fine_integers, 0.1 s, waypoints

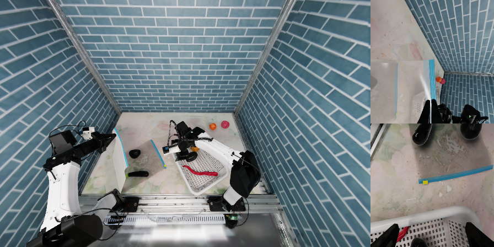R 243 -2 154, -5 53 -85, 93 34 16, 83. L 286 325 285, 80 -45 -40, 24 -37 90, 3. Camera -57 -61 801, 64 -1 -77, -1 -100 1
24299,-188,15356,-15109,-22695,-6090,8251,28627,32526,28537,18868,8602,8087,296

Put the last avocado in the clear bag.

24278,-5415,15882,-14360,-23290,-5620,8319,28630,32522,28502,18949,8574,8051,0
